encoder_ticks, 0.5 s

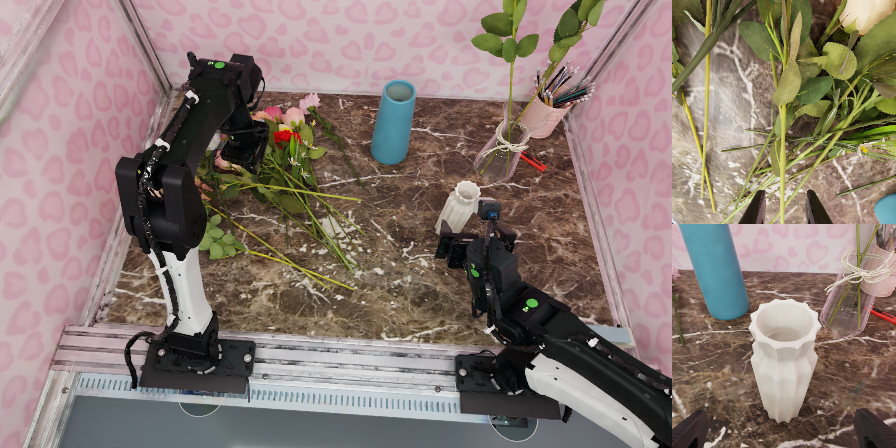R joints 42 43 19 -5 37 17, 254 -209 157, 92 2 -39, 3 -100 2, 91. L joints -8 114 108 -83 4 -83, 376 235 155, 1 -7 -100, 97 -26 2, 26. Camera -122 28 871, 46 3 -89, 6 -100 0
2526,2534,2261,1995,2474,2237,91,1952,3348,3277,1108,2091,1098,26

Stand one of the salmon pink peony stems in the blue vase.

2526,2534,2261,1995,2474,2237,91,1949,3375,3255,1129,2078,1089,25
